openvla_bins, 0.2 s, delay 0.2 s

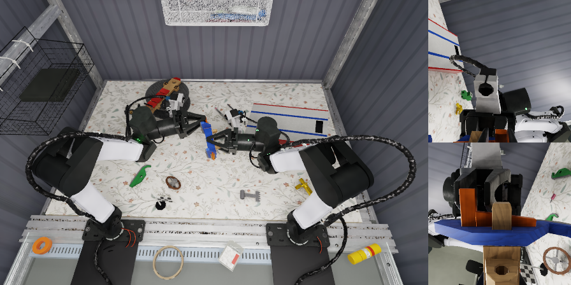R -13 -6 761, -100 -5 6, 4 30 95, 22. L -38 -76 764, 97 -23 4, -3 -32 -95, 17. Camera 818, -1 -56 -83

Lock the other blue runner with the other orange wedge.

128 128 128 128 128 128 0 128 128 128 128 128 128 48
